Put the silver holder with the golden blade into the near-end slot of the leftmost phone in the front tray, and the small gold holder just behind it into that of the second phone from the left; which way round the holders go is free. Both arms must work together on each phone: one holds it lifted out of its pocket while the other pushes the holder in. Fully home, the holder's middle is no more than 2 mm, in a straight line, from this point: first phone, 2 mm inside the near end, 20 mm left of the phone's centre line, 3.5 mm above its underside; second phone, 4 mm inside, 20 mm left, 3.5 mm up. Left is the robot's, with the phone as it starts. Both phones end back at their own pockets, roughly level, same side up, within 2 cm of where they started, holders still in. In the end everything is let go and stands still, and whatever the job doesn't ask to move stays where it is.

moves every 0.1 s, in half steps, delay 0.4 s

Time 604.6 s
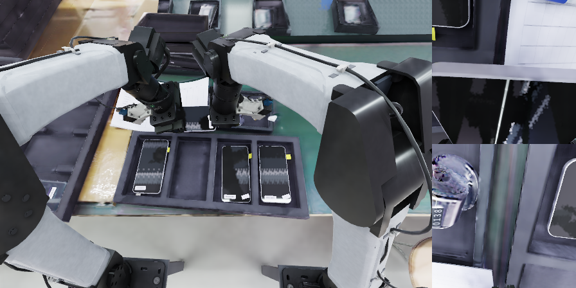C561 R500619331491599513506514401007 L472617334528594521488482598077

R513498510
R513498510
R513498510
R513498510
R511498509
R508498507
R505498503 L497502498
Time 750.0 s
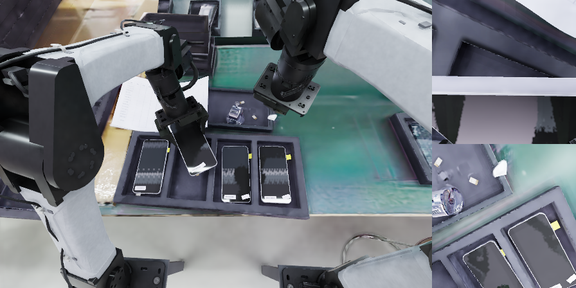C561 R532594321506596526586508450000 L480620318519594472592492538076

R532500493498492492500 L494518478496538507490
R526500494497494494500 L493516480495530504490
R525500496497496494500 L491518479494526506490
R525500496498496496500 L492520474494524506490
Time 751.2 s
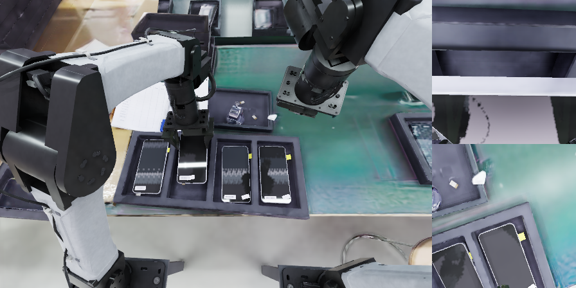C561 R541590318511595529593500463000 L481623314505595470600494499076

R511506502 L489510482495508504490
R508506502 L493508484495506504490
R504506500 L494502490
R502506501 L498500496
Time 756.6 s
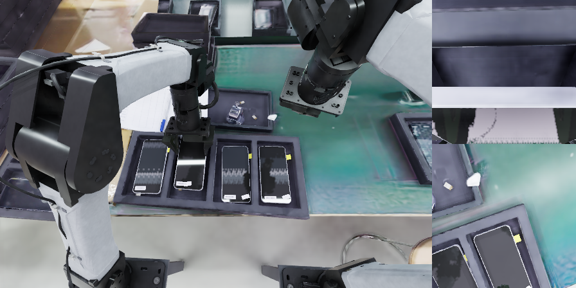C561 R543591318512595528593499462000 L480626311500594467600498494076

L503506499
L503512499497500501490
L502516497
L500520496495500504490
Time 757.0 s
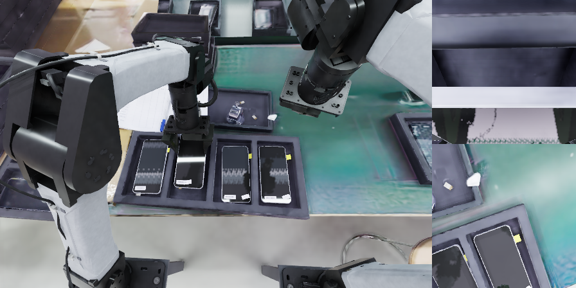C561 R543591318512595528593499462000 L480625312501594467600497495076

L500526496493500505490
L500530496493500505490
L500536496491500504490
L499542495490500506490
L500542493487500506490
L499544490487500506490
L499544490487500506490
L500542488487500506490
L498542487486500508490
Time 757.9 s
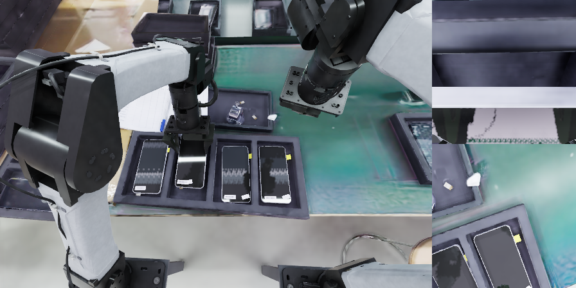C561 R543591318512595528593499462000 L481627312501594467600497495076

L500544488492500507490
L499544490497500505490
L498544487497500505490
L492544477496500507490
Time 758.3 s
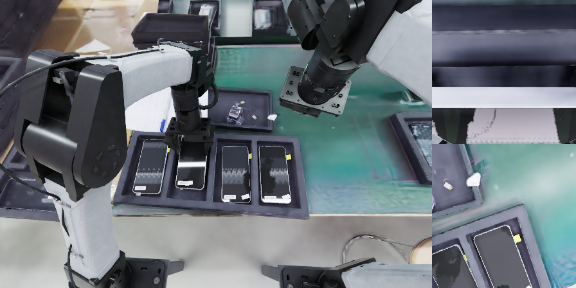C561 R543591318512595528593499462000 L481629312500594465600498495076

L492540477495500509490
L491540476495500509490
L490540478492500509490
L500500500500500500490
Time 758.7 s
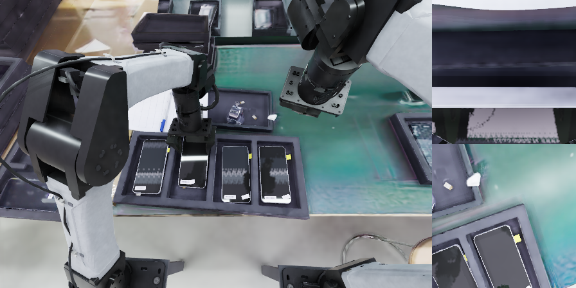C561 R543591318512595528593499462000 L481632314502595468600496495076

hold
hold
L503502502
L503494502503502499490
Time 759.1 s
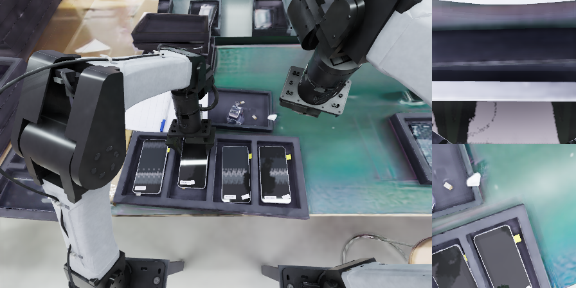C561 R543591318512595528593499462000 L481632314502595470600496495076

L503486502505500499490
L500466493503500499490
L496448484500502500490
L495460485
L499480495
L500496496
L500502493
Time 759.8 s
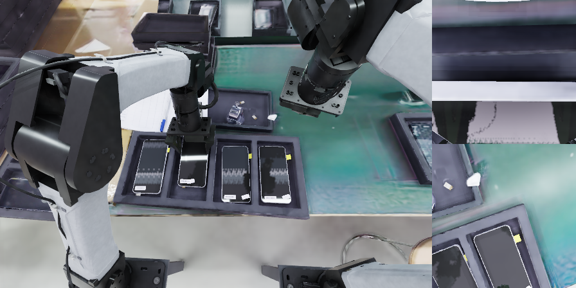C561 R543591318512595528593499462000 L481627313503595470600495495076

L500502493
L499502495
L499502495
hold
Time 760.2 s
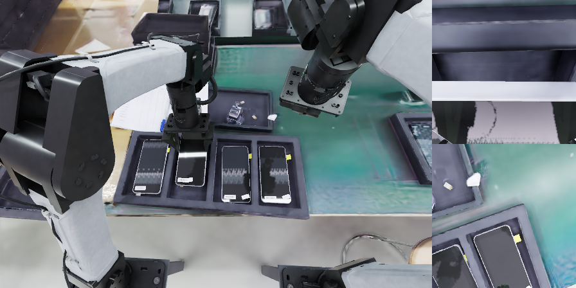C561 R543591318512595528593499462000 L481624313503596472600495494076

hold
hold
hold
hold
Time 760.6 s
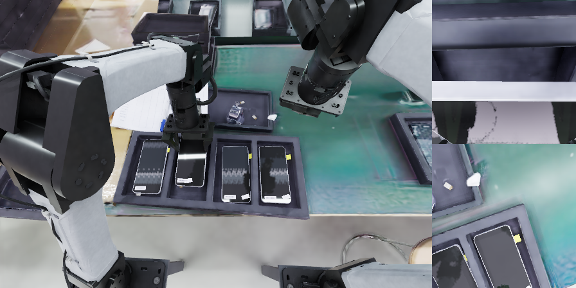C561 R543591318512595528593499462000 L481624312503596471600495494076

hold
L497508498496498502490
L498514496495498504490
L498520496494498503490
L495526497493498505490
L495526497493498505490
L498532496490498506490
L498536496490498506490
L498538496490498506490
L498536496491498504490
L498536496491498504490
L498536496491498504490
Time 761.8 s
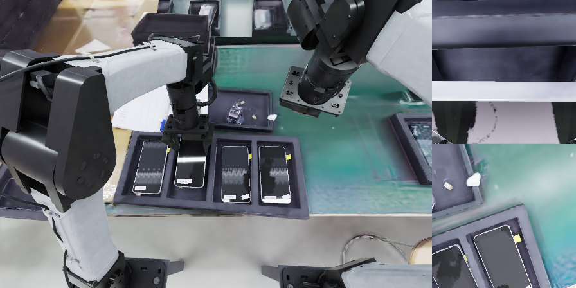C561 R543591318512595528593499462000 L480626312502595469600496494076

L498536492490498506490
L497534489487498506490
L498534487487498506490
L497534485486498508490
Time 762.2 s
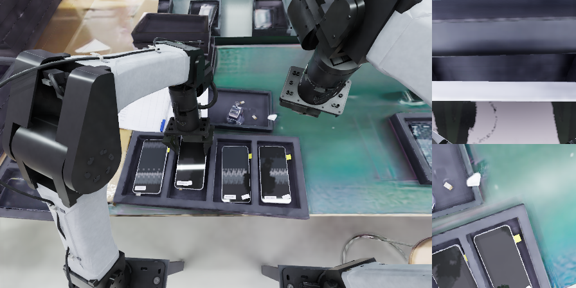C561 R543591318512595528593499462000 L480628311501594467600497494076

L497530482486498508490
L497526485487498506490
L499530490494498506490
L499534495501498505490
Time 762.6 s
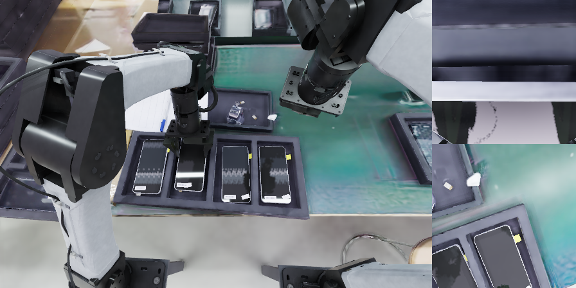C561 R543591318512595528593499462000 L480630311500593464600498494076

L498538496504498505490
L495534493503498506490
L495534493501496505490
L495538493501496505490
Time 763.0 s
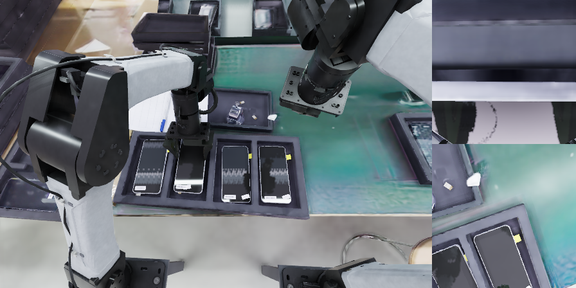C561 R543591318512595528593499462000 L480632310499593463600498494076

L500500500500500500490
hold
hold
L502504504
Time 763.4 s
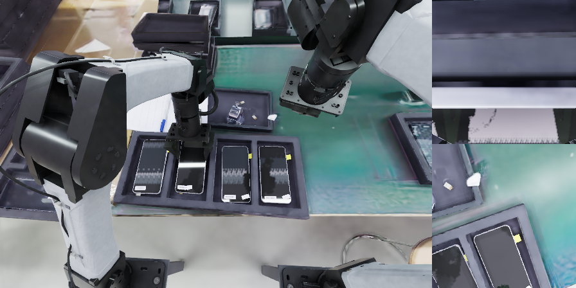C561 R543591318512595528593499462000 L480632310500594466600498494076

L502500504503500499490
L503498502
L501496498500500500490
L501496494497500501490
L501498494
L503500495499500502490
L505500496
L504500498
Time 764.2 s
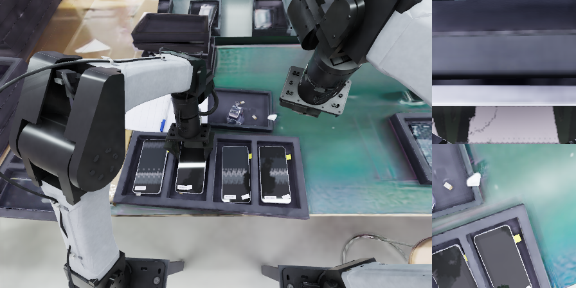C561 R543591318512595528593499462000 L480632310499594466600498494076

hold
hold
hold
L500506500
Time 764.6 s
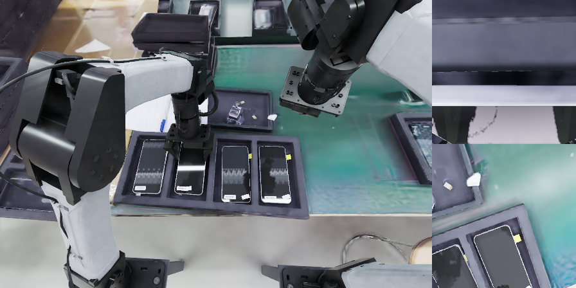C561 R543591318512595528593499462000 L480632309499594465600499494076

L501512503502500504490
L499516502
L499520502
L497522498502498504490
L493526496
L492528493
L492530493
L500500500500500500490
